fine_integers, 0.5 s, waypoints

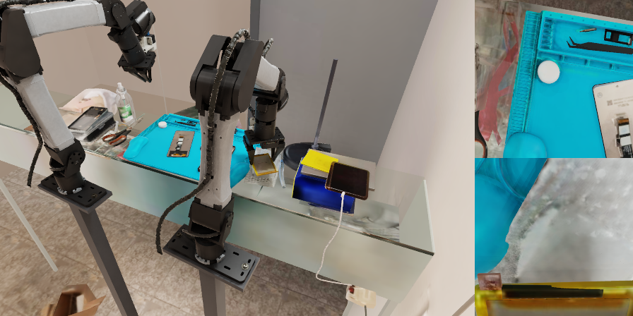R 315 -216 66, 0 1 -100, 66 -75 0, 64. L 342 213 223, 42 11 -90, 25 -97 0, 13. Camera -332 -470 591, 71 37 -60, 47 -88 1
31525,-21615,6594,-29371,-11014,-41,6425,34175,21290,22271,-29857,-3839,-6818,1330

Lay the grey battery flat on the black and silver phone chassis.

31359,-10504,6760,-30789,-5664,-20,5816,34165,21239,22207,-29848,-3841,-6773,1366
